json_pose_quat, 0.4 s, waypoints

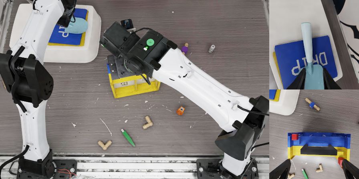R 296 7 212, 38 9 -92, 21 -98 -1, 94. L 523 268 147, 36 38 -85, 91 -32 25, 34. Camera -8 -7 851, 33 1 -94, 0 -100 -2
{"right": {"position": [0.296, 0.007, 0.212], "rotation": [0.027, -0.974, -0.104, -0.198], "gripper": 0.094}, "left": {"position": [0.523, 0.268, 0.147], "rotation": [0.043, -0.765, -0.583, -0.271], "gripper": 0.034}}

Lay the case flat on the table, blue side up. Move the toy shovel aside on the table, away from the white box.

{"right": {"position": [0.294, 0.005, 0.205], "rotation": [0.018, -0.977, -0.101, -0.187]}, "left": {"position": [0.517, 0.273, 0.142], "rotation": [0.066, -0.765, -0.583, -0.266], "gripper": 0.033}}
